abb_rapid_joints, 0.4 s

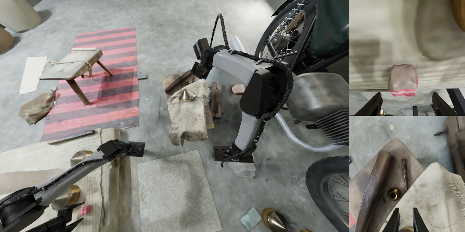R joints 26 120 103 -46 8 48, 471 -106 394, 46 7 -88, -34 -91 -25, 20. L joints 143 152 111 -65 -9 35, -344 538 171, 12 -29 -95, 96 28 3, 69. Camera -39 5 884, 40 4 -92, 5 -100 -3
T_ROB_R: MoveAbsJ [26.2,120.0,103.3,-46.5,8.2,47.8], vmax, fine, tool0;
T_ROB_R: g_MoveTo 20.4;
T_ROB_L: MoveAbsJ [142.7,152.0,111.0,-64.8,-9.0,35.3], vmax, fine, tool0;
T_ROB_L: g_MoveTo 69.5;

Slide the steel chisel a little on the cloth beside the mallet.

T_ROB_R: g_MoveTo 21.2;
T_ROB_L: MoveAbsJ [141.4,139.9,106.1,-69.6,-8.8,33.7], vmax, fine, tool0;
T_ROB_L: g_MoveTo 70.4;
